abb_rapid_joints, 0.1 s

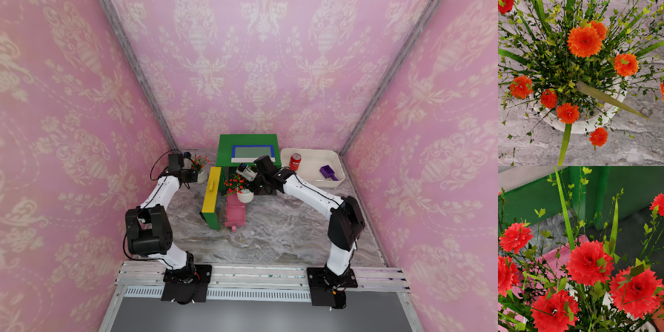R joints 42 106 90 -32 -15 -16, 349 64 187, 30 62 -73, 90 -44 -1, 18. L joints 9 92 68 -25 5 6, 431 356 149, 64 0 -77, 1 -100 0, 49. Camera -100 40 889, 63 2 -78, 2 -100 0
T_ROB_R: MoveAbsJ [41.8,106.4,90.5,-31.8,-15.2,-16.4], vmax, fine, tool0;
T_ROB_R: g_MoveTo 17.8;
T_ROB_L: MoveAbsJ [8.7,92.1,67.5,-25.5,5.1,6.3], vmax, fine, tool0;
T_ROB_L: g_MoveTo 49.4;

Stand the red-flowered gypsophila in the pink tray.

T_ROB_R: MoveAbsJ [44.4,110.2,94.9,-26.6,-14.6,-15.6], vmax, fine, tool0;
T_ROB_R: g_MoveTo 4.0;
T_ROB_L: g_MoveTo 49.7;
